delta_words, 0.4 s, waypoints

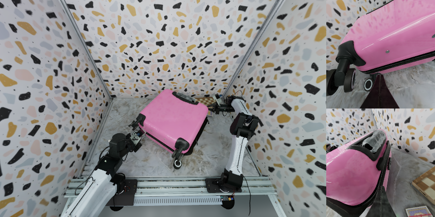R 357 654 564, -94 26 24, 32 35 88, 0. L -125 629 305, 50 43 75, 69 31 -65, 0. Camera 802, 1 77 64, 100 -1 0

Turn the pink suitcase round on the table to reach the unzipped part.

R down 1 near 1 tipaway 0 open 1 L right 1 up 4 away 1 tipaway 0
